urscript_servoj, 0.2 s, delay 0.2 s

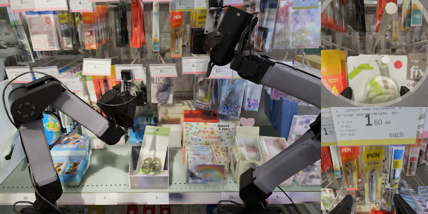R joints 72 53 74 1 69 -21, 209 -170 534, 99 3 12, 3 -100 0, 60. L joints -56 88 39 82 -50 25, 317 73 349, 93 -3 36, -4 -100 1, 70. Camera -517 -37 609, 92 1 -39, 0 -100 -1
servoj([1.2610, 0.9271, 1.2943, 0.0243, 1.2095, -0.3583]) # right
rq_move(88) # right
servoj([-0.9800, 1.5374, 0.6887, 1.4284, -0.8665, 0.4351]) # left
rq_move(60) # left

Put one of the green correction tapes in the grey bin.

rq_move(89) # right
servoj([-0.9771, 1.5607, 0.6886, 1.4370, -0.8443, 0.4293]) # left
